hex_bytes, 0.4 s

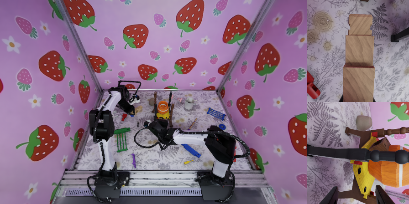R 45 762 454, -2 50 87, 23 -84 49, 49. L -160 762 526, 35 93 0, 69 -26 -67, 22. Camera 882, -1 77 64, 100 1 0

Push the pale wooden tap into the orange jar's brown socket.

7FC7FD7FF8067F48097837F97418CE7038ECB2EFFF
